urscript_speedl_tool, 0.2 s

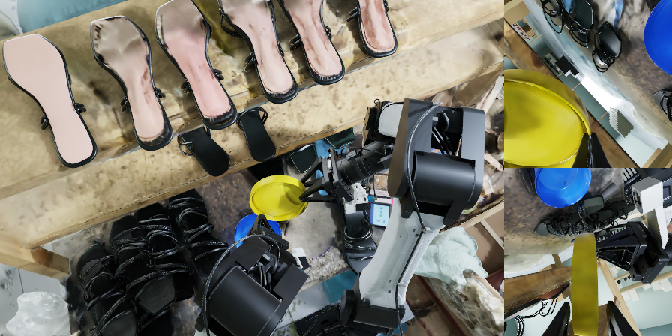R 109 781 270, -80 55 -23, -2 -42 -91, 37. L 21 845 226, 0 41 91, -58 74 -33, 4. Camera 1056, 0 92 38, 100 0 0

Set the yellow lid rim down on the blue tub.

speedl(in_tool([0.001, -0.002, 0.001, -0.02, -0.02, 0.02]), a=5) # right
rq_move(185) # right
speedl(in_tool([0.000, 0.000, 0.000, 0.00, 0.00, 0.00]), a=5) # left
rq_move(255) # left
